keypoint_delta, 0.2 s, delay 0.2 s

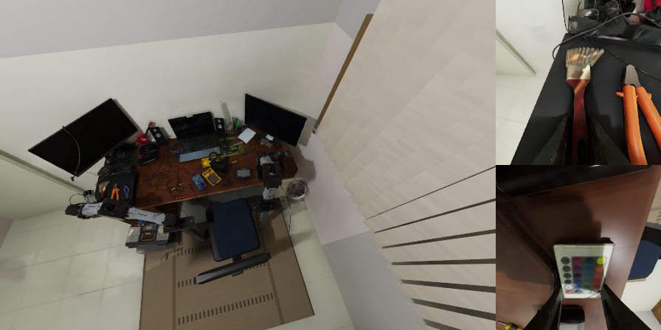R 89 1226 617, -8 100 -1, 8 0 -100, 52. L -1036 1181 413, -28 63 73, 93 -2 37, 32. Camera 1239, 0 86 51, 100 1 0

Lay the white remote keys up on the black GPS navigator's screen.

R491458480495490501489502584 L504472500498498503489493500
